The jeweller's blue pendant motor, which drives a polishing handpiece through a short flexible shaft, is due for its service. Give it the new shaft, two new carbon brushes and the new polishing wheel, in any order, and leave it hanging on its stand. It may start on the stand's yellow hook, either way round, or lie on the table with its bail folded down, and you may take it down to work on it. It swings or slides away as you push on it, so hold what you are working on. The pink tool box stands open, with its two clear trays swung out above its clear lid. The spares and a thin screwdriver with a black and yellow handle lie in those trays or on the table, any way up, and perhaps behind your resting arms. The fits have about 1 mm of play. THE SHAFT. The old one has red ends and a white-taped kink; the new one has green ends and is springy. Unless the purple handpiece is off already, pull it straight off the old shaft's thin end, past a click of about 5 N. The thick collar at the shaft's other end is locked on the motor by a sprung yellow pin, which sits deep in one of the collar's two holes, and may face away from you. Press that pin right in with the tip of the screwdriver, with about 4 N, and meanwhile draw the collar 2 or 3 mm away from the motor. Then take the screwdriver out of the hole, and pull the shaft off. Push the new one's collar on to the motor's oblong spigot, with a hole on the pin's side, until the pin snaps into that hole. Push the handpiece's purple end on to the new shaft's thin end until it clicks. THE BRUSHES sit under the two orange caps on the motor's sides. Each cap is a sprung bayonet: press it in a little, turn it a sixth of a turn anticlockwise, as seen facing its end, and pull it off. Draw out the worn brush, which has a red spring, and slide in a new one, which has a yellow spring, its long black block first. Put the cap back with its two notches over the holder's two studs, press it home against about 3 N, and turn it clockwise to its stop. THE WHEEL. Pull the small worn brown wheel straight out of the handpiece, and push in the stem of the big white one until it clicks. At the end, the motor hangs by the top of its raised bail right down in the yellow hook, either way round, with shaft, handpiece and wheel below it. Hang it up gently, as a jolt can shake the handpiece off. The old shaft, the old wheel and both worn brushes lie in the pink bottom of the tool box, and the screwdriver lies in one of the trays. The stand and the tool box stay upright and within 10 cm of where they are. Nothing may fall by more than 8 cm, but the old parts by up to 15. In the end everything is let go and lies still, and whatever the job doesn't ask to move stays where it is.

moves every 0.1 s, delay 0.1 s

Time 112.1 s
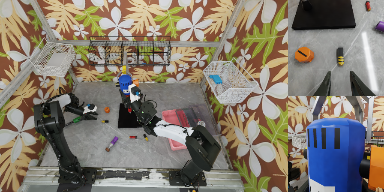C550 R478629374447471580583500555062 L423704371577564499498500400033

L515520502498497497500
L513519503498498497500
L512518501498498497500
L511517500498498497500
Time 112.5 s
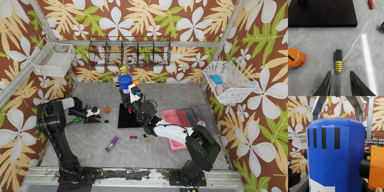C550 R478629374447471580583500555062 L426710370578563499499499400033

L509511499498498498500
L508509499497498498500
L508508498497499498500
L509509496496499497500
